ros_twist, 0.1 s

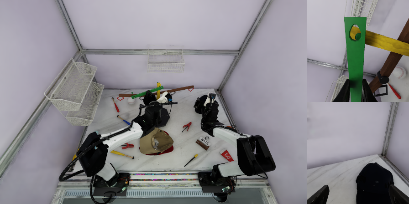R 435 -293 212, 96 -24 -17, -25 -97 -5, 92. L 386 88 335, 98 19 0, 5 -27 -96, 19. Camera -130 74 885, 64 -2 -77, -1 -100 1

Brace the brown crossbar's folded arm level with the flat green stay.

right_twist: {linear: {x: 0.000, y: 0.000, z: 0.000}, angular: {x: 0.00, y: 0.00, z: 0.00}}
right_gripper: {position: 0.092}
left_twist: {linear: {x: 0.000, y: -0.003, z: 0.002}, angular: {x: 0.00, y: 0.00, z: 0.00}}
left_gripper: {position: 0.006}
